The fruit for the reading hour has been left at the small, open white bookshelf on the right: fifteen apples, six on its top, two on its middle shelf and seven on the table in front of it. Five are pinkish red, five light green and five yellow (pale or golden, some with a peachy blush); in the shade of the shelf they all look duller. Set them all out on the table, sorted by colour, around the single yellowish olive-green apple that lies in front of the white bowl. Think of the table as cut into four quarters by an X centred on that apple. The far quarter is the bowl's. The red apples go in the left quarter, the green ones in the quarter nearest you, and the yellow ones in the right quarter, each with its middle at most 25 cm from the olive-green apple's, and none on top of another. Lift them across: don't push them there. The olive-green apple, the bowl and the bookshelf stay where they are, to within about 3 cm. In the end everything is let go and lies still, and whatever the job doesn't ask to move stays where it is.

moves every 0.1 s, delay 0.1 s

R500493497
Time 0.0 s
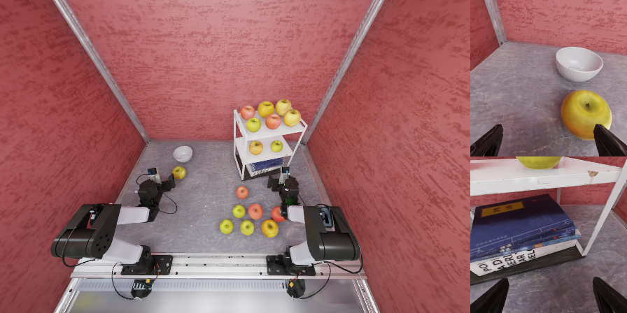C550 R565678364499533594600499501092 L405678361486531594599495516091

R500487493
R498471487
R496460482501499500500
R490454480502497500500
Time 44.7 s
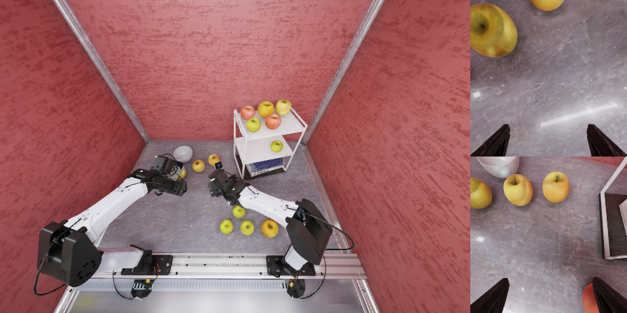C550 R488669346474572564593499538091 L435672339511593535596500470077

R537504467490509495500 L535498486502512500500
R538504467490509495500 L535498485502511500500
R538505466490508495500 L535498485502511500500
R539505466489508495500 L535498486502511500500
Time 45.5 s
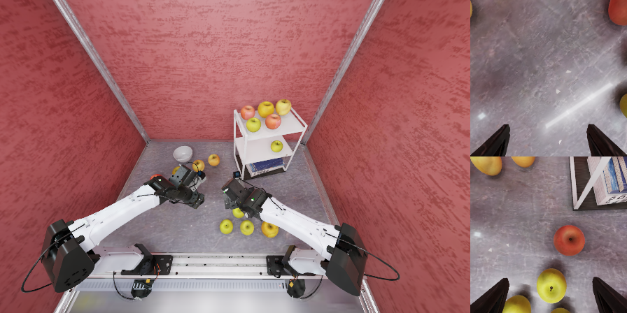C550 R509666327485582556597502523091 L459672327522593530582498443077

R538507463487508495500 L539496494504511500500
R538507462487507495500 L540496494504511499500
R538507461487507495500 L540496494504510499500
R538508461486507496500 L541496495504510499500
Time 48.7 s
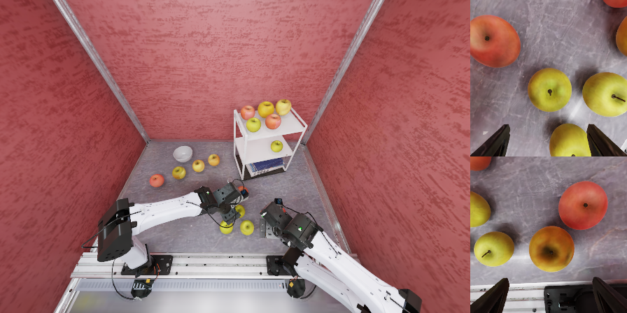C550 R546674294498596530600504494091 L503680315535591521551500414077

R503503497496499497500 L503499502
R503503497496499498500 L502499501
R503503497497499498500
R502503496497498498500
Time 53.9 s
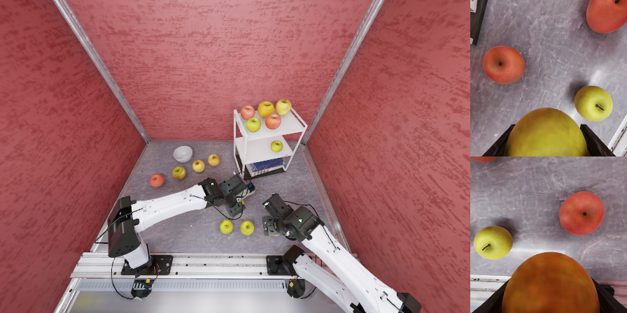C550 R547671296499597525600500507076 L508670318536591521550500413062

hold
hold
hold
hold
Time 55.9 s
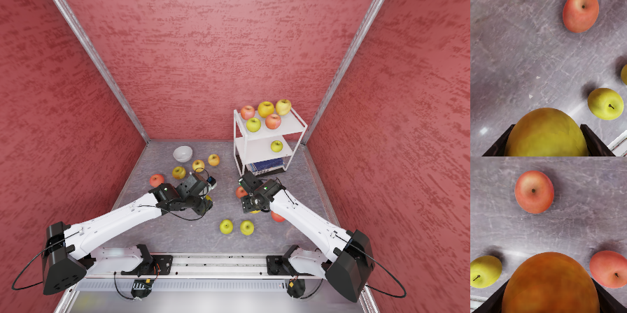C550 R525669319496596526597498523076 L470666320529589534578499437062

R467496535505489502490 L452511500499484502490
R467496535505489503490 L452511500499484503490
R467496534504489503490 L452511500498485503490
R467496533504489503490 L452512499498485503490
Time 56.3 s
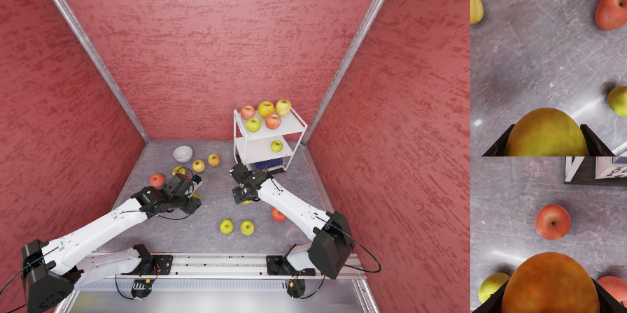C550 R516669330493596529595497531076 L456666321524589540587499450062

R467496534504489503490 L451513498498485503490
R468497533504490503490 L453513497498487502490
R469498533503490503490 L454514497497488502490
R469498533503490503490 L457517497497489502490
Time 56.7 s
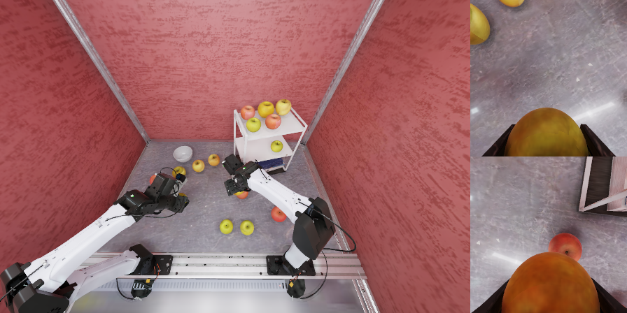C550 R506668340489595531592498539076 L440666322517588545594500466062

R470498534503489503490 L460520497496490502490
R470498533503489503490 L465525497496492502490
R471498533503489503490 L468527498497493501490
R471499533503490503490 L475531500498494501490
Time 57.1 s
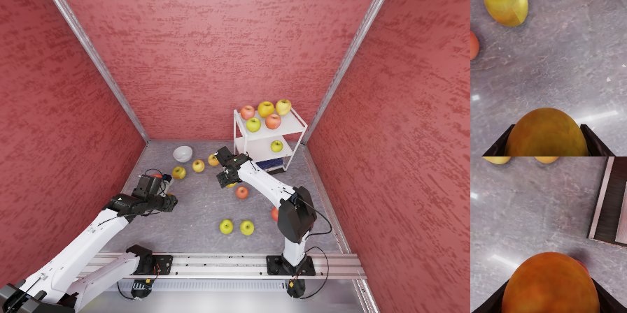C550 R496668351484593532588499547076 L426670322509589545598501480062

R473501532502490502490 L480532504500495500490
R474505532501490502490 L487535507
R475508531501490502490 L491538509501498499490
R476513529501491502490 L496538509
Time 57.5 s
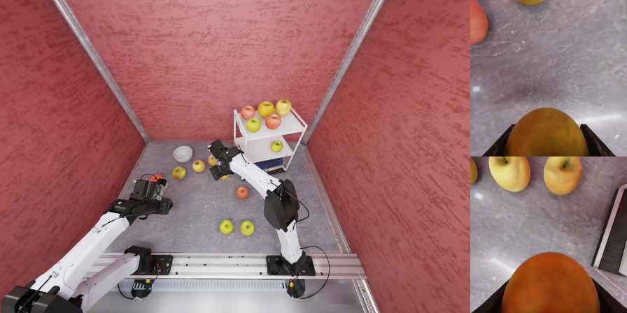C550 R486668362480592534584499554076 L419680322505590544599501487062

R477516528500491502490 L500538510
R478523525500492502490 L501533509
R480528523500493502490 L502529509
R485535518500494501490 L501523508
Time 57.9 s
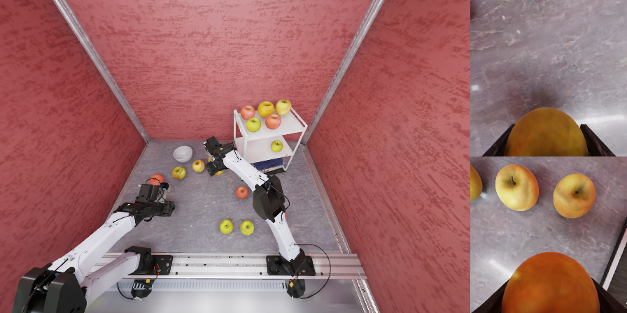C550 R478673370476591533580499560076 L418690323505590543599501487062

R487538517501495502490 L501520507
R489539516502496503490 L501517505
R490541514502497504490 L500516502
R493544511502498503490 L500515500
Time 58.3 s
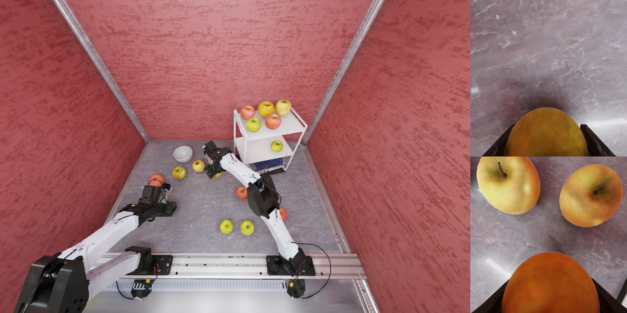C550 R475684373476592531578499563076 L418694325505589545599501487062

R494544510501498503490 L500515499
R495537509501498503490 L500515498
R495529509502498503490 L500514498
R496522508502498503517 L500512497498500499522
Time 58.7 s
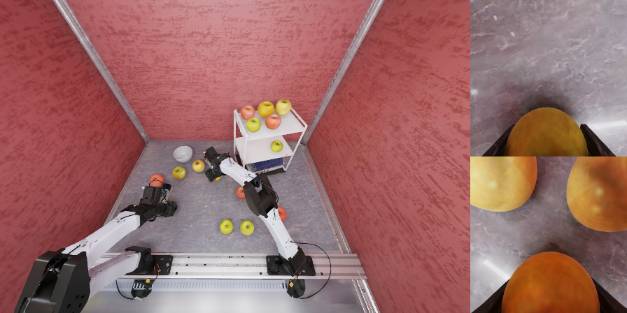C550 R474694375475592532578499563076 L418696326505589546599501487062

R499522504500498501517 L500512495498500500522
R501522502499498500515 L500512494497500500519
R503520500 L499513492497500500500
R504518499 L499514491496500500500
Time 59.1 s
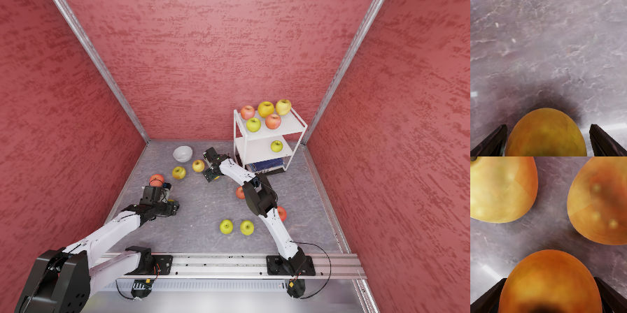C550 R472695376473590534578499563091 L419695327505588548599501487083

R504518498497499500500 L499514491496500500500
R506510495497499499500 L499507488496500500500
R507501493497499499500 L499500484496500500500
R510483487497499499500 L498484477495500500500
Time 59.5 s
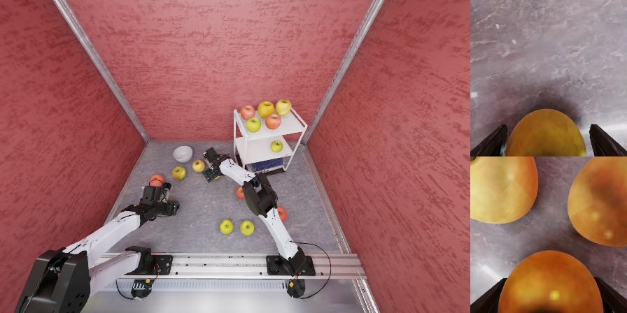C550 R472696376473590534577499563091 L419695327505587549599501487083

R513465482 L498471472495500500500
R514447479 L498463469494500500500
R514435479 L498465464492500500500
R512445482 L497480464488499501500
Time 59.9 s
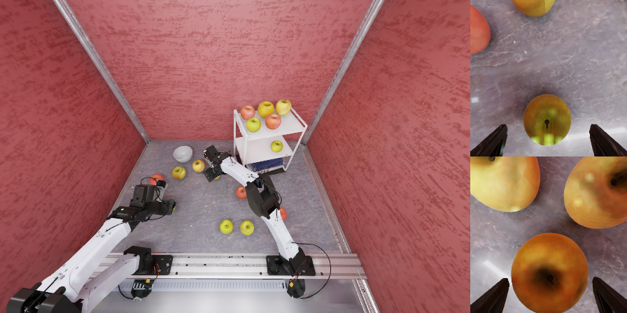C550 R475687373475591533577499563091 L418680324506584554599501487083

R510459485 L497491467487499501500
R507478489 L498505474487499501500
R506491491 L499511480489499501500
R504494493 L499512486492499500500
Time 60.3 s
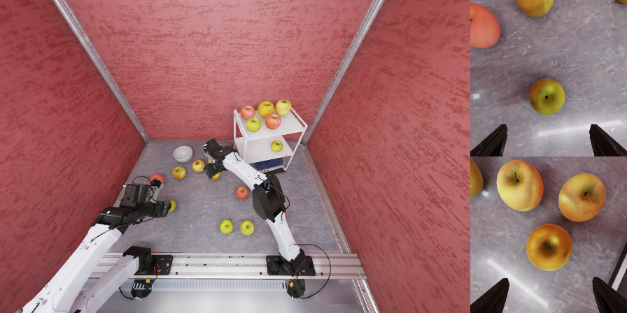C550 R477676370474591533577499563091 L418673318506586550599501486083

R502493496 L500510491494499500500
R501492497 L500508493495499500500
R500492497 L499508494496499500500
R500492498 L499508495496499500500
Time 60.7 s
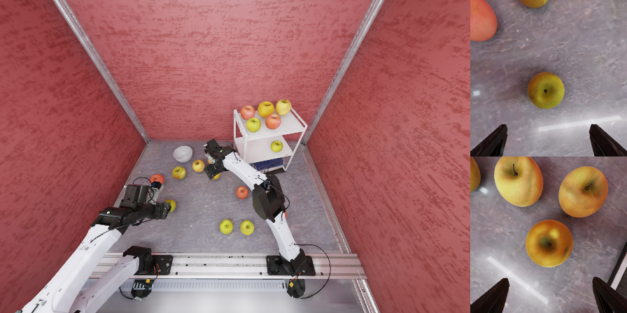C550 R478676369475592532577499563091 L418673316506588548599501486083

R500492498 L500508495496499500500
R500492498 L500508495496499500500
R500492498 L499508495496498500500
R500491498 L499508495496499500500
R500492498 L500508495496499500500
R500492498 L500508496496499500500
R500492498 L499508496496499500500
R500492498 L500508496496499500500
R500492498 L500508495496499500500
R500492498 L499508496496499500500
R500492498 L499508496496499500500
R500492498 L500508496496499500500
R500494498 L500508495496499500500
R500496498 L499508496496499500500
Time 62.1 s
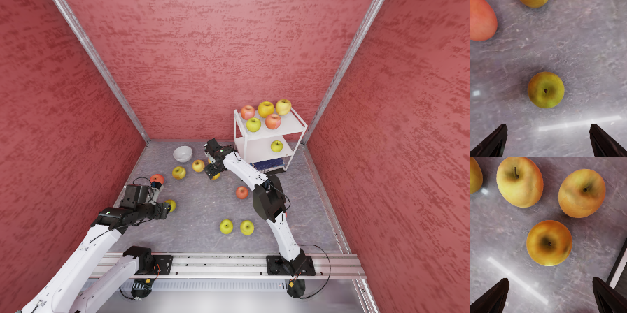C550 R478675369475591532577499563091 L418673316506587548599501486083

R500498498 L499508496496499500500
R500498498 L499508496496499500500
R500498498 L500508495496499500500
R500498498 L500508495496499500500
R504496493500500502494 L508508494496501500506
R509494487501500502494 L516507492496504500506
R516490480502501503500 L527506489496508500500
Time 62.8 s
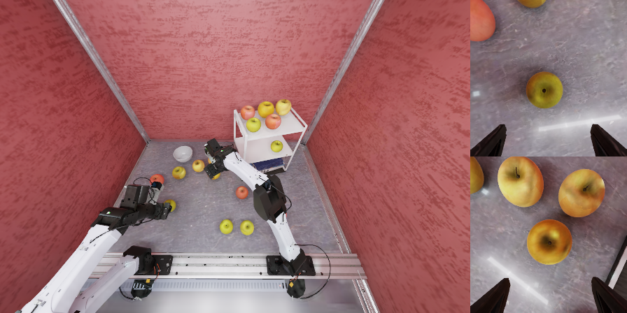C550 R479674368475591532577499563087 L420673316507587548599501483087

R519485478503502504500 L532505488497510500500
R520483478504503505500 L535504488497510500500
R520483480505504505500 L535504488497509501500
R522485481505504505500 L534504489498508501500
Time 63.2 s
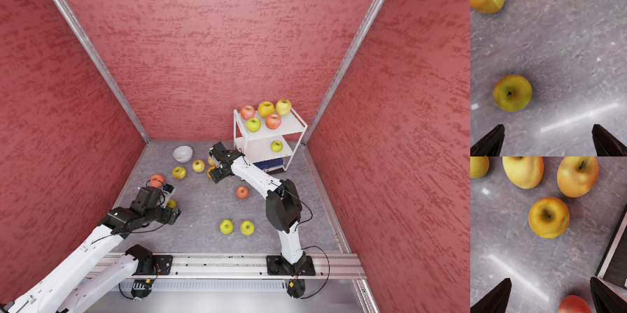C550 R486669359474590533578500563086 L432673313517587546594500466088

R523486482504505504500 L534504491498508501500
R525485483504505504500 L534505492498508502500
R525484485505505504500 L536503494499508501500
R528483486505506503500 L537502495500509501500
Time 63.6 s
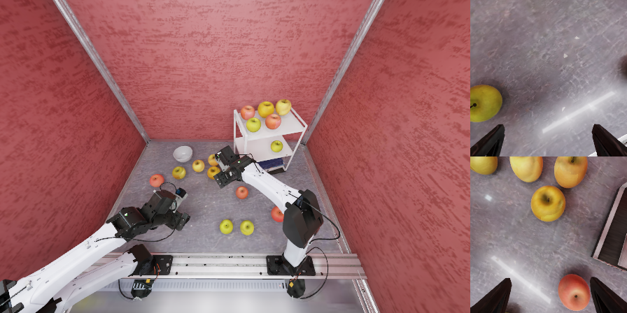C550 R493663350471588537579501561086 L445672308524588541587499451088

R531482489505507503500 L537502496501509500500
R533479492505508503500 L534501497501508500500
R535479493505508503500 L531501497501507500500
R533481494504507502500 L527502498501506501500
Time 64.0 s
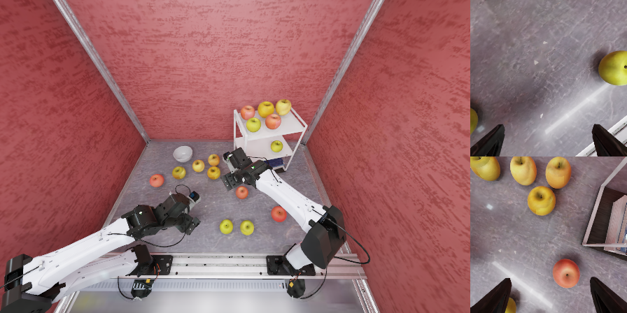C550 R502654345468584544582501557086 L458672306529588537579499439088

R534482496503507501500 L526503498501506501500
R534481498503507500500 L526504498501506501500
R534481500503507500500 L526504498501506501500
R532478503503506500500 L526504497501507501500
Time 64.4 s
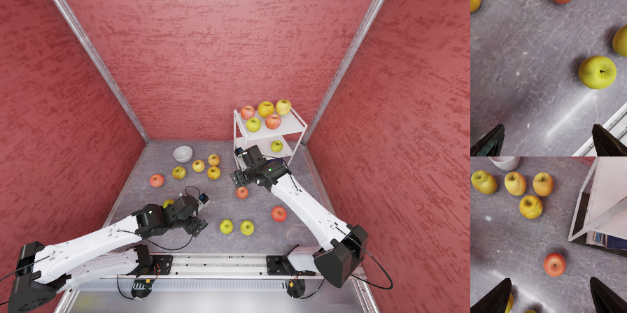C550 R512645344468580552586501551086 L467671304534588535573499431088

R531474507504505501500 L527504497501508501500
R528471511505504501500 L527504496501508501500
R526468514505504502500 L528505495500509502500
R523467516505503502500 L528505495500510501500
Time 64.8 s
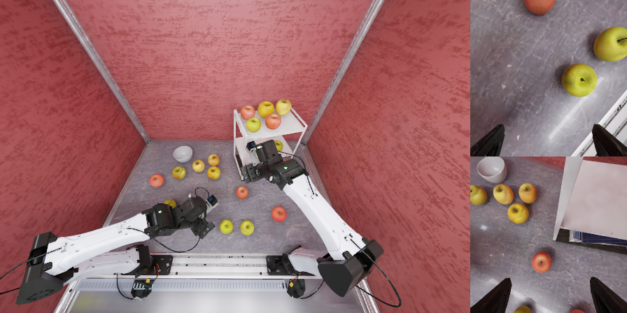C550 R523636346472576558590500544086 L475670303537587532566500425088

R521469518505503502500 L528505495500510501500
R520472521504502501500 L528506493500511501500
R518476523503502501500 L530506492500511501500
R517479525502502500500 L529507492500511501500
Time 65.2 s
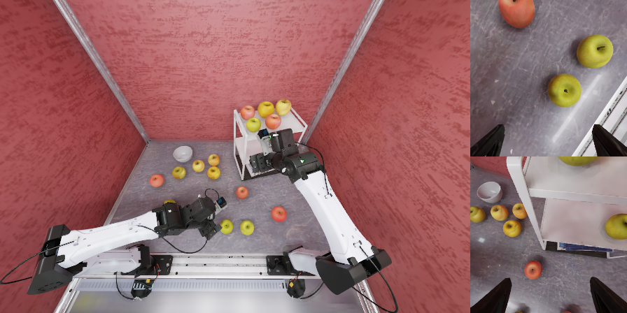C550 R531622351473570566592500538086 L484669301540587530558501419088

R518478525503502501500 L529509493499511502500
R518477526503503501500 L530510493499511502500
R518478526503503501500 L530510493499511502500
R518478528503503501500 L529512492499511501500
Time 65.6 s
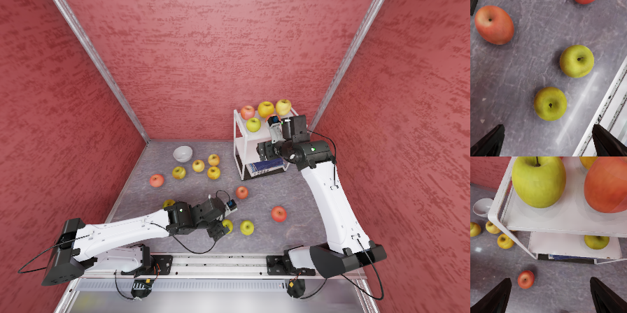C550 R538612358475566571594500533086 L493669300543586525549501413088

R518479529503502501500 L529514492499510501500
R518480529503502501500 L528516493499510501500
R511491521 L520514495499507501500
R509495519500501500500 L518516496500506501500
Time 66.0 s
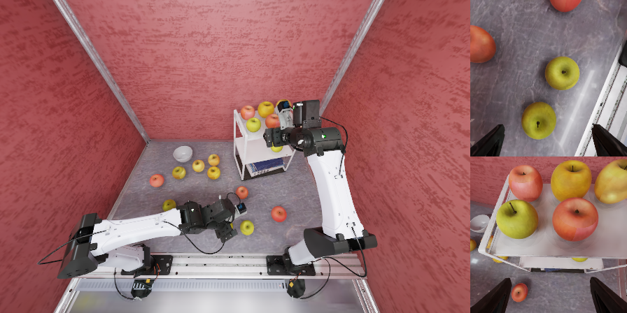C550 R544601366478560577596500528086 L502671298546586521541501409088

R508498519499501500500 L517517496500505501500
R509495522500501500500 L519519496499506502500
R510498521500501500500 L517519497499505502500
R508501518 L514518497499504502500
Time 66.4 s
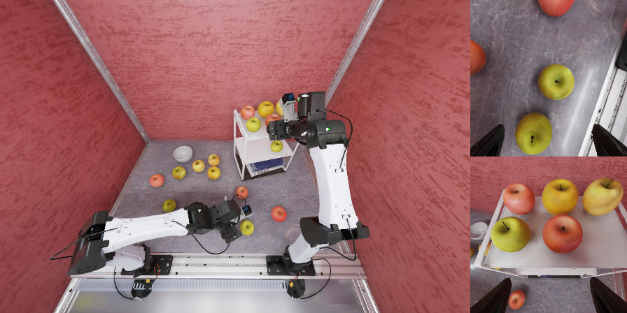C550 R547597370479558579597500526086 L507673298547586520537501407088

R505505514 L510514497499503501500
R503507514499500500500 L508515497499503501500
R502509514 L508516498
R502508516 L508519498499502502500
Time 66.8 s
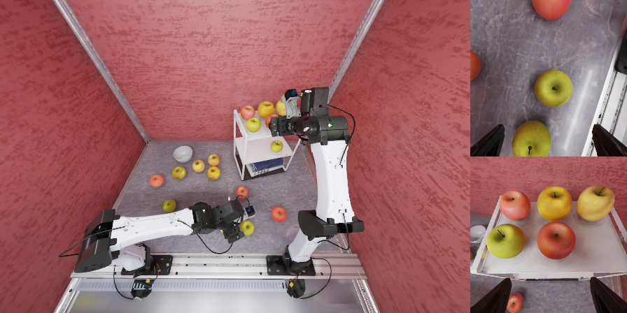C550 R549595371479557579597500525086 L509674298548586519534501406088

R503508518 L508521498498501502500
R504508519 L508520498498501502500
R504509516499500500500 L507517498
R502509514 L505515497
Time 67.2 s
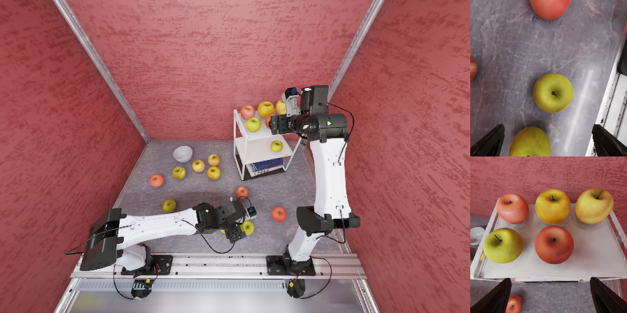C550 R549594374480557580597500525086 L511677299548586518534501406088

R501509511 L503513497
R501508511 L502513497
R501508511 L502513496499501502500
R501508511 L501513496499501502500
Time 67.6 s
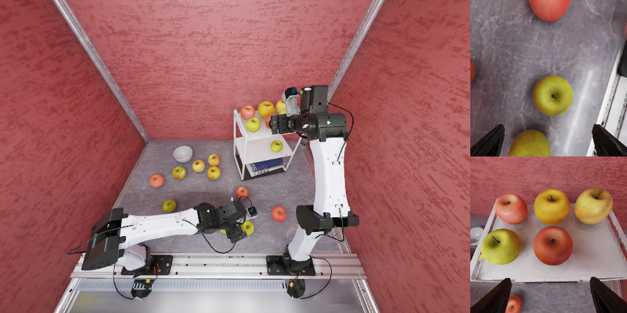C550 R549595374480557580597500524086 L512677299548586518534501406088

R501508511 L501513496498501503500
R501508511 L500514497498501503500
R501508511 L500514497498501503500
R501508511 L499515497498501503500
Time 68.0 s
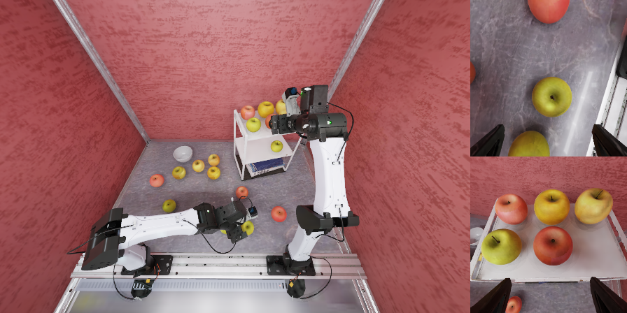C550 R549595374480557579597500524086 L512676299549585518533501406088

R501507510 L499515497498501503500
R501506510 L499515497498501503500
R501506510 L499515497498501503500
R501506510 L499515498499500503500
R501506510 L499515498499500503500
R501506510 L499513498499500503500
R501506509 L498512498499500503500
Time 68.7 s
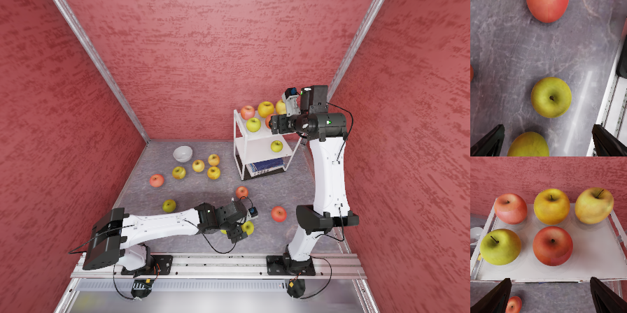C550 R550595375480558579597500525086 L513677298549585518533501406088

R500504506 L498512498499500503500
R500502504 L498512498499500503500
R500501503 L498512498499500503500
R500501503 L498512498499500503500
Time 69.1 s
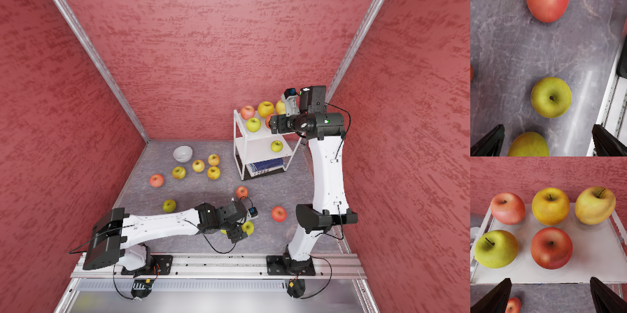C550 R550596376480558579597500525086 L513677298549586518533501406088

R500501503 L498510498
R500501503 L499507498
R500501502 L499504499
R500501502 L498503499
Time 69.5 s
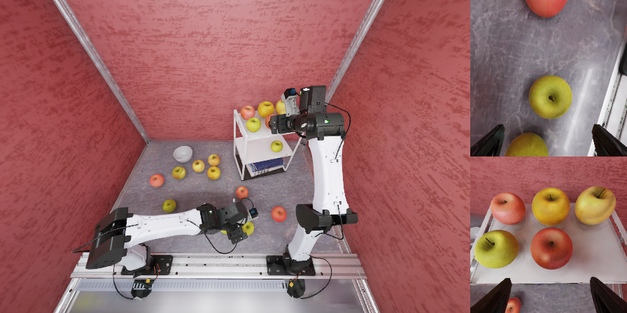C550 R550596376480558579597500525086 L513679298547587517533501405088

R500501502 L498503499
R500501502 L498503499
R499505508 L501508500
R497509513 L504514500
R495516523 L509524501
R493521530 L512531502
R493523534 L514533504
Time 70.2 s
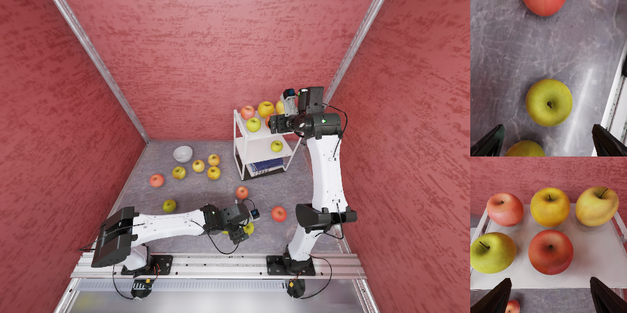C550 R549599379480558579597500525086 L515683298547587517532501405088

R491523534 L515532505
R490518529 L514525505
R491513525 L514519505
R493509520 L512513504
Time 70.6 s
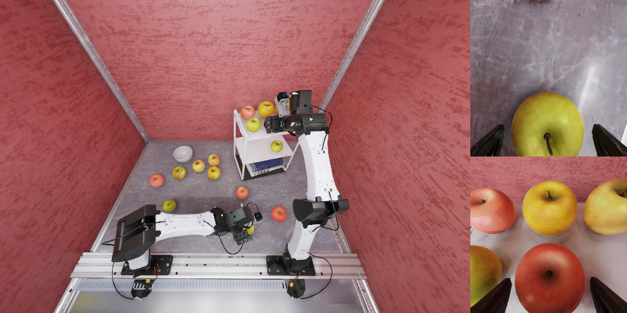C550 R547606388479559578597500526086 L518694299545588516532501405088

R495508517 L511509504
R497506511501502500460 L508503503500499498460
R497504508500502500460 L507499503500499498460
R498502505500502500460 L505496502500499498460
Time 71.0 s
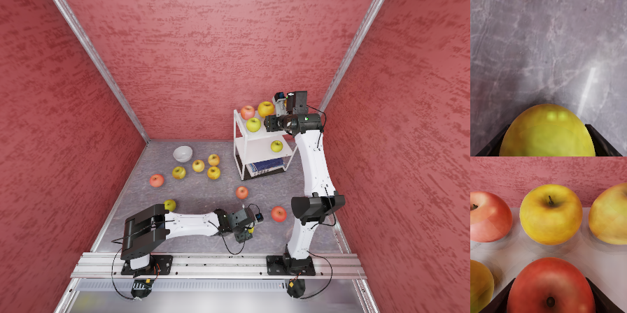C550 R546608392479558579596500526067 L520698300545588516532501405067

R498502504500502500460 L505496503500499498460
R498502503500502500460 L504496503500499498460
R498502503 L504496503500499498460
R501488496 L502481502
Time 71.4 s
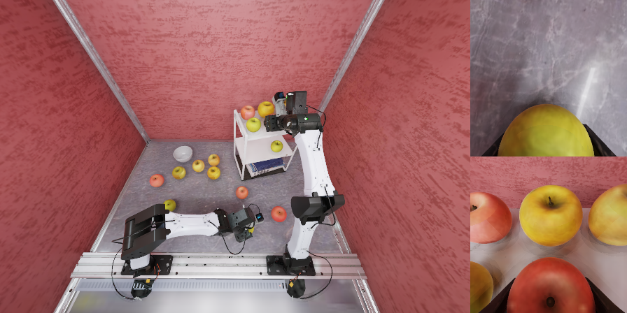C550 R546608393479558579596500526067 L520698300545588516532501405063

R505474489 L500466502
R507467476 L498451501
R510469463 L497437501501499497490
R510484458496501500490 L497435501501499496490
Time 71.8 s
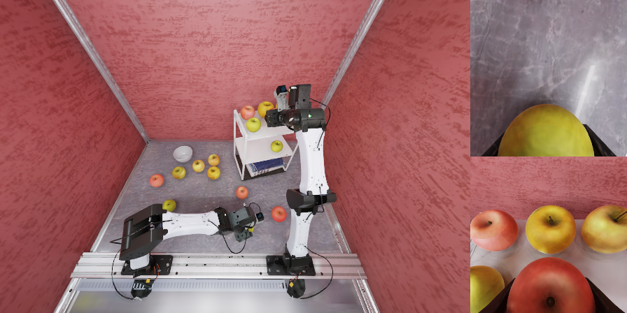C550 R546600391479555581597499526067 L520694299543589515532501405063

R510487463496501500490 L496444500501499497490
R507480468 L493458499
R504476471 L491469499
R502475476505499501490 L492473499
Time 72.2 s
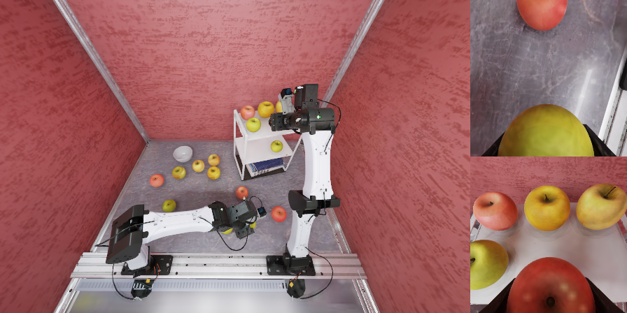C550 R550600383480561577597501524067 L520680300545588516532501405063

R502476478505500500490 L495472500
R502477480505500500490 L497471500501499496490
R502477481505500500490 L499470501501499495490
R503477482506500500490 L499470501501499495490
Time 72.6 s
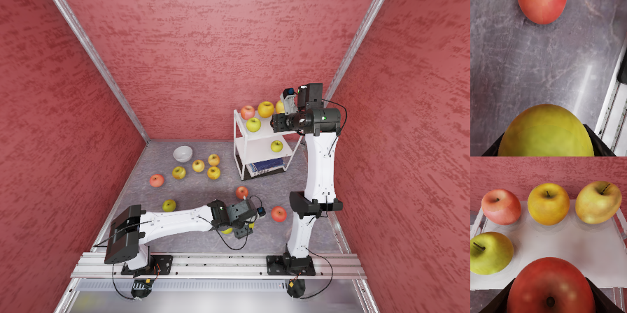C550 R550599379480562576597501524067 L518679299542589515532501405063

R503477482506500500490 L500470501501499495490
R503477483506500500490 L500471501501499495490
R502478485506499500490 L500473501501499495490
R501480488506499500490 L500475501501499495490
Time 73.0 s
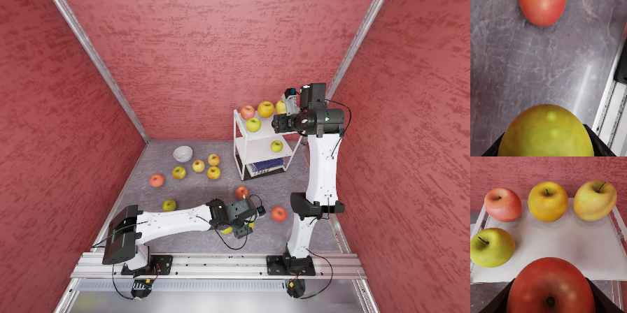C550 R551597376481562576597501524067 L518676299542589515532501405063

R500481490506499501490 L501477502501499495490
R500481490506499501490 L501477502501499495490
R500481491506500501490 L502477502502499495490
R500482491506500500490 L502477502502499495490
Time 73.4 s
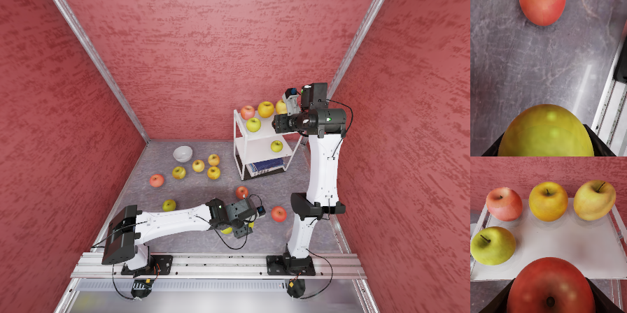C550 R551597376480562576597501525067 L518676299542590515532501405063

R500482491506500500490 L502477502502499495490
R500482491506500500490 L502478502501499495490
R500482491506500500490 L502478501501499495490
R500482491506500500490 L502479501501499495490
R500483492505500500490 L501479502502499495490
